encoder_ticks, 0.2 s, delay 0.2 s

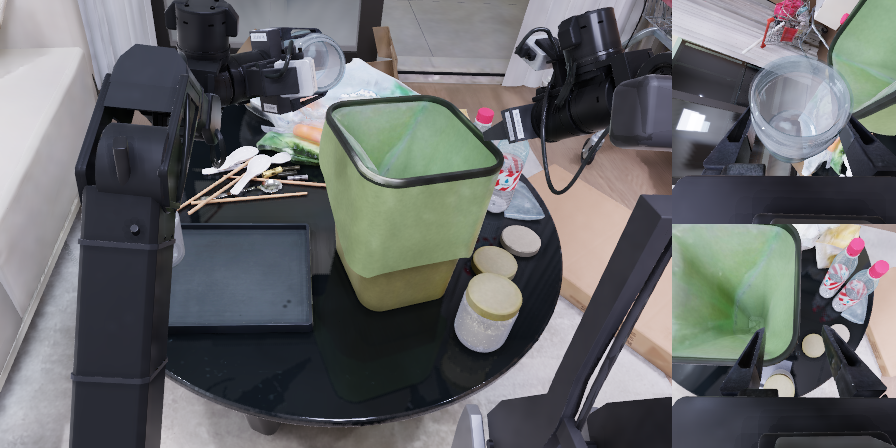R joints 27 121 -115 28 -8 2, 498 -85 322, 68 28 -68, 38 -92 0, 57. L joints -1 123 -85 -40 -50 71, 552 191 383, 63 -77 -9, -32 -16 -93, 75. Camera -130 191 719, 73 -5 -68, -1 -100 6
2361,3424,744,2372,1958,2070,57,2034,3443,1076,1597,1475,2851,75

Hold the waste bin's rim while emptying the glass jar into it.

2302,3279,959,2269,2098,1959,98,2093,3440,1148,1645,1445,2785,52
